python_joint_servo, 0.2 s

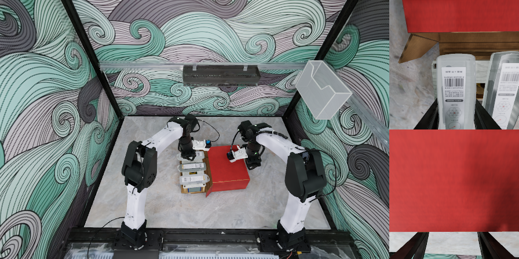R joints 18 109 85 -67 3 -78, 334 -201 98, 1 -5 -100, 100 10 0, 69. L joints -28 118 100 -66 7 56, 365 92 107, 4 -16 -99, -99 -11 -2, 44. Camera -122 68 884, 65 1 -76, 1 -100 0
right.servo_j([0.321, 1.908, 1.487, -1.176, 0.052, -1.354])
right.gripper.move(0.069)
left.servo_j([-0.480, 2.060, 1.744, -1.145, 0.119, 0.978])
left.gripper.move(0.044)

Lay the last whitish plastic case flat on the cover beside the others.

right.gripper.move(0.070)
left.servo_j([-0.480, 2.055, 1.749, -1.140, 0.129, 0.980])
left.gripper.move(0.037)
